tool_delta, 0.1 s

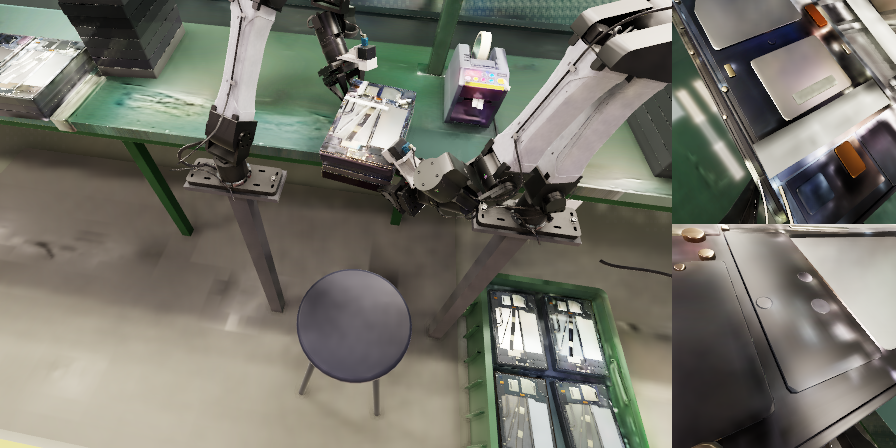R 125 583 504, -58 51 63, 65 -17 74, 57. L 48 556 751, 39 74 -55, -75 -9 -65, 42. Camera 603, 1 83 56, 100 -1 0

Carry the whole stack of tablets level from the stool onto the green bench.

R498499501501499499499 L499497500501499501501
